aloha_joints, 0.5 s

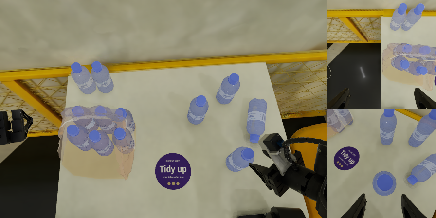R joints -8 35 44 -64 -29 -34, 171 -251 186, 55 41 -73, 59 -81 -1, 53. L joints 13 76 97 -83 7 11, 277 353 309, 48 -1 -88, 0 -100 2, 93. Camera 68 14 821, 39 -3 -92, -7 -100 0
[0.229, 1.334, 1.691, -1.440, 0.125, 0.195, 1.00, -0.131, 0.614, 0.760, -1.119, -0.503, -0.597, 0.56]

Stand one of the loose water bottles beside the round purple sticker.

[0.229, 1.334, 1.691, -1.440, 0.125, 0.195, 1.00, -0.102, 0.602, 0.734, -1.060, -0.488, -0.560, 0.56]
